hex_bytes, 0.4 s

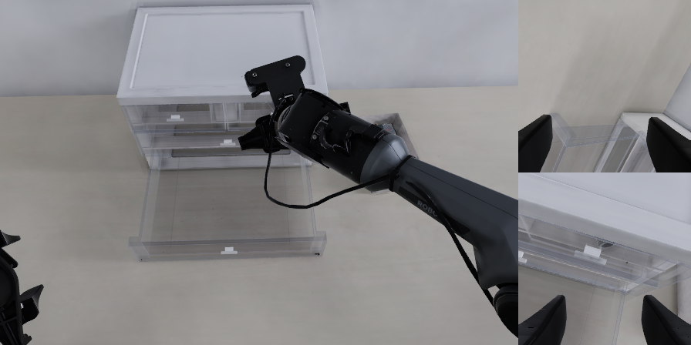R 48 485 418, -3 76 65, 95 -17 25, 51. L -321 507 189, -10 79 60, -38 -59 71, 66. Camera 697, 0 83 56, 100 0 0

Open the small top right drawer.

8597947E17D386496877D800800800800800800521
